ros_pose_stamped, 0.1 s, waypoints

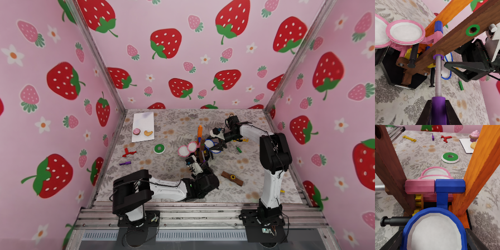R 371 -72 105, -10 88 -46, 99 11 0, 69. L 232 -29 125, 90 -25 -36, 8 -71 70, 17. Camera -118 62 886, 63 0 -78, -1 -100 -1
right_pose: {position: {x: 0.3709, y: -0.0722, z: 0.1051}, orientation: {x: -0.570, y: -0.636, z: -0.345, w: 0.389}}
right_gripper: {position: 0.0690}
left_pose: {position: {x: 0.2320, y: -0.0291, z: 0.1247}, orientation: {x: 0.791, y: 0.233, z: 0.480, w: 0.299}}
left_gripper: {position: 0.0166}

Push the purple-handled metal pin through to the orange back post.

right_pose: {position: {x: 0.3707, y: -0.0721, z: 0.1052}, orientation: {x: -0.570, y: -0.636, z: -0.344, w: 0.390}}
right_gripper: {position: 0.0279}
left_pose: {position: {x: 0.2339, y: -0.0283, z: 0.1263}, orientation: {x: 0.791, y: 0.236, z: 0.475, w: 0.306}}
left_gripper: {position: 0.0000}
